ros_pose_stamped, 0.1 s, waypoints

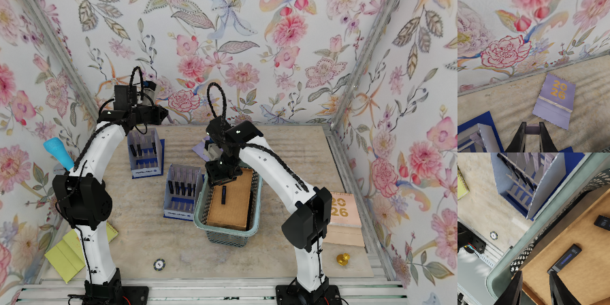R 288 -13 223, -2 37 -93, 45 -82 -34, 28. L 576 186 269, 72 -44 -53, -41 -89 19, 13. Camera -123 -61 884, 63 0 -78, 0 -100 -1
right_pose: {position: {x: 0.2875, y: -0.0134, z: 0.2233}, orientation: {x: -0.954, y: -0.231, z: -0.035, w: 0.186}}
right_gripper: {position: 0.0283}
left_pose: {position: {x: 0.5757, y: 0.1865, z: 0.2690}, orientation: {x: 0.865, y: -0.141, z: 0.447, w: 0.182}}
left_gripper: {position: 0.0129}

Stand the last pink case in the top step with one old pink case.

right_pose: {position: {x: 0.2728, y: -0.0347, z: 0.2140}, orientation: {x: -0.995, y: -0.045, z: -0.025, w: 0.084}}
right_gripper: {position: 0.0278}
left_pose: {position: {x: 0.5944, y: 0.2681, z: 0.2319}, orientation: {x: 0.923, y: 0.016, z: 0.383, w: 0.040}}
left_gripper: {position: 0.0080}
